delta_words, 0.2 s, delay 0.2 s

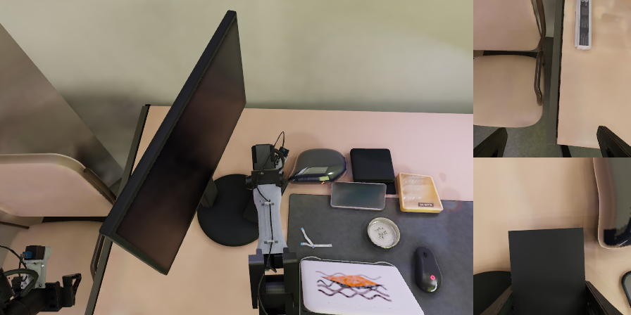R 12 953 449, 7 91 40, 87 14 -47, 62. L -508 803 147, 1 80 60, 100 0 -1, 90. Camera 985, -8 86 50, 100 9 0

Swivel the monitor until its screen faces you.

R left 29 down 2 near 39 tipnear 4 cw 3 tipleft 4 close 41 L right 0 tipaway 0
